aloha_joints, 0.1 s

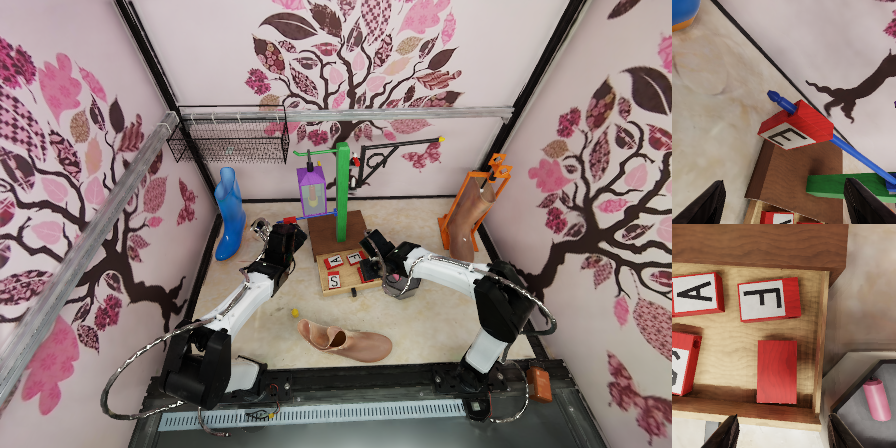R joints 41 100 70 -35 11 25, 326 -60 101, 42 12 -90, 24 -97 -2, 55. L joints -19 77 48 -1 -17 -56, 398 216 208, 88 1 -48, 35 -69 63, 81. Camera -137 84 911, 64 -3 -77, -4 -100 0
[-0.333, 1.341, 0.843, -0.023, -0.288, -0.979, 0.90, 0.715, 1.748, 1.213, -0.608, 0.185, 0.442, 0.60]

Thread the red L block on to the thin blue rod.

[-0.274, 1.282, 0.912, -0.254, -0.152, -0.522, 0.90, 0.725, 1.874, 1.242, -0.538, 0.194, 0.481, 0.60]
